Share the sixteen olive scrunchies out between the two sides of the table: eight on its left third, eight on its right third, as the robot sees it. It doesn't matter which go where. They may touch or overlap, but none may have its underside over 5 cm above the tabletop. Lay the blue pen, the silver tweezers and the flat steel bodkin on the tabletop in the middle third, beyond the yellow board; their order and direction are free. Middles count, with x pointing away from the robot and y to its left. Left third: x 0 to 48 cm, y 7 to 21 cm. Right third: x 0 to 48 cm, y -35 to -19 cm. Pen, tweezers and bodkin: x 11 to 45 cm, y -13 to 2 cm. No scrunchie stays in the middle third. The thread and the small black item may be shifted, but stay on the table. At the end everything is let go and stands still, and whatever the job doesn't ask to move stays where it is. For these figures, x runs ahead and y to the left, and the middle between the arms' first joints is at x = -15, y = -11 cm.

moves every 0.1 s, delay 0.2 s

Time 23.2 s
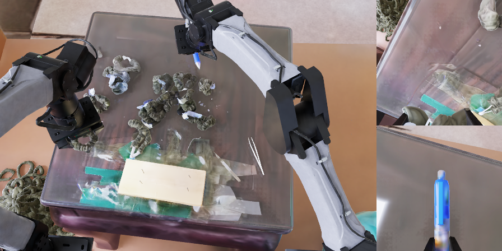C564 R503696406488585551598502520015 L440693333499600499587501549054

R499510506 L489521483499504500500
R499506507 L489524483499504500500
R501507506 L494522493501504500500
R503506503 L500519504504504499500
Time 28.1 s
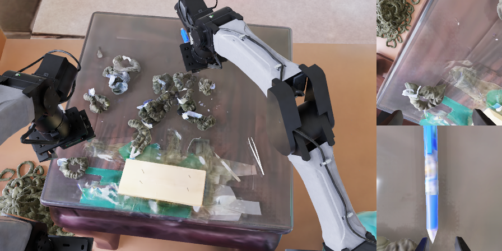C564 R510700390495594534595494531052 L437692333501600503590498543072

R499460480503484503500 L519494528501514501491
R499460480503483503500 L521494534503515500491
R499460482504485503500 L520494532504514500491
R499460481503484503500 L522494536505514500491
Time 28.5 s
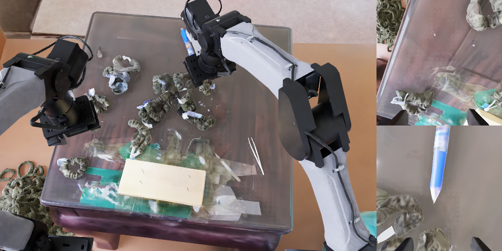C564 R514701380495597525590494543060 L441692339501600502594499533061

R500462479503483503500 L524494539506515500491
R499465481503484503500 L523494538506514499491
R500466478502484503500 L523495539506515499491
R500467476501483502500 L524495540506516499491
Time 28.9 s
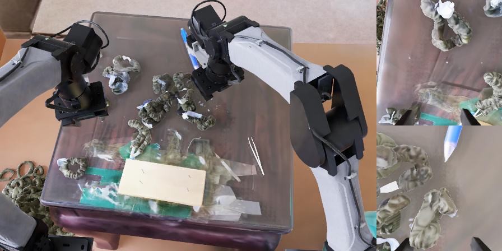C564 R518699370496599516583494556060 L447692350501600505598498521047

R498468479501484503500 L524495537506515499491
R499469476501483502500 L526495537506515499493
R500471475501483502500 L526495537506515499500
R501472476500484502500 L525495536505514499500
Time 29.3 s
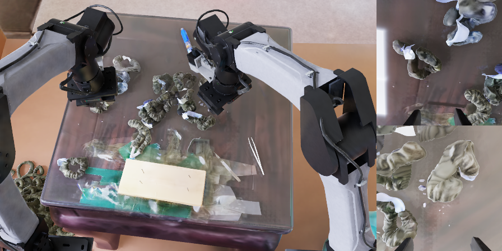C564 R521699360498600508574496567060 L452692360503600508600497509035

R499472480501486503500 L522496530504513499500
R498474485502488504500 L520496524504512499500
R497475487502489504500 L518495519503510499500
R495475490503490504500 L518496516502509499500
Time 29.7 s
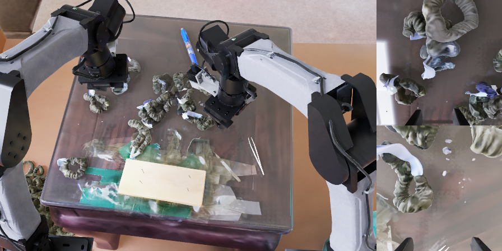C564 R525698350502600500564499577060 L457692370504599512600496498034

R493475494504492505500 L517496514502508499500
R492475497505494505500 L514497508501506499500
R492475499505495506500 L513497505500506499500
R493476499505495506500 L514497506501505499500
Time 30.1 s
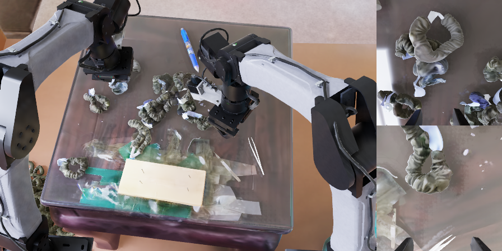C564 R526698345504600496558501582060 L459692375505599514600496492034

R493476498505495505500 L515497508501505499500
R493476498505495505500 L515498507500505499500
R492477499505496505500 L514497507500505499500
R492477501506497506500 L512497504500505499500
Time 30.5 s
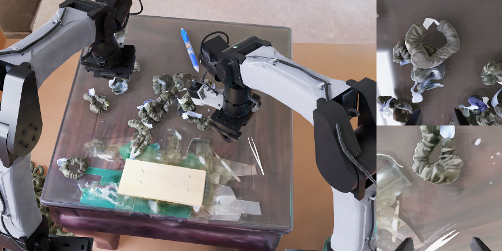C564 R527698343505600494555502584060 L460692377505599515599496490034

R491477504506498506500 L511497500499504499500
R490477506507498506500 L511498499499503499500
R489476507507499507500 L511497499
R489476507507499507500 L511497499
